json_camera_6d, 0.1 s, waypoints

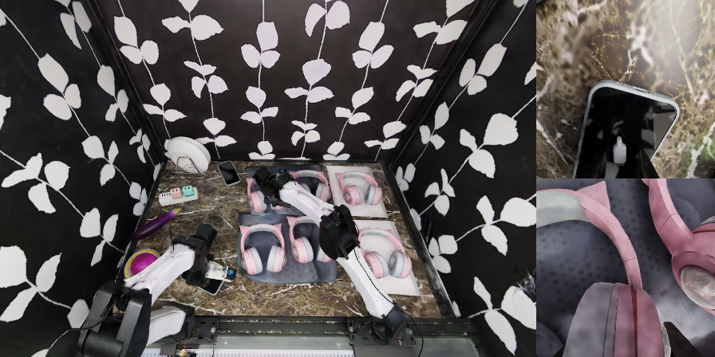R 52 89 1018, 16 20 97, 97 16 -19, 57. L -220 344 832, -3 64 77, -13 76 -64, 30. Camera 897, 2 -64 -77
{"right": {"position": [0.052, 0.089, 1.018], "rotation": [0.196, -0.966, 0.167, 0.968, 0.163, -0.190], "gripper": 0.057}, "left": {"position": [-0.220, 0.344, 0.832], "rotation": [0.991, 0.121, -0.061, -0.132, 0.757, -0.640], "gripper": 0.030}}

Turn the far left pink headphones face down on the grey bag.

{"right": {"position": [0.053, 0.094, 1.020], "rotation": [0.195, -0.966, 0.171, 0.966, 0.159, -0.202], "gripper": 0.070}, "left": {"position": [-0.220, 0.342, 0.834], "rotation": [0.991, 0.121, -0.064, -0.134, 0.763, -0.633], "gripper": 0.030}}
